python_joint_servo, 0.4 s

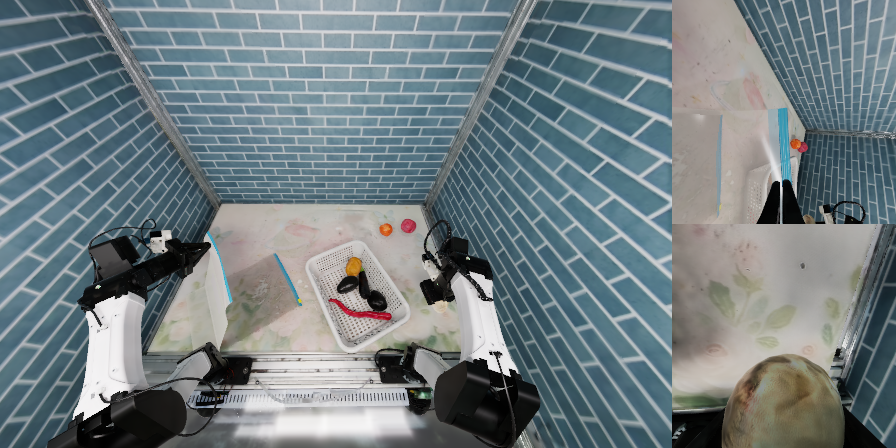R joints -19 67 59 -73 9 -30, 187 -397 147, 9 -19 -98, 17 -96 21, 67. L joints 33 58 58 -42 54 -42, 286 325 285, 80 -45 -40, 24 -37 90, 3. Camera -57 -61 801, 64 -1 -77, -1 -100 1
right.servo_j([-0.336, 1.173, 1.027, -1.266, 0.158, -0.530])
right.gripper.move(0.067)
left.servo_j([0.577, 1.011, 1.006, -0.734, 0.941, -0.732])
left.gripper.move(0.003)

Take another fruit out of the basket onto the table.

right.servo_j([-0.462, 1.261, 0.854, -1.015, 0.159, -0.439])
right.gripper.move(0.026)
left.gripper.move(0.000)
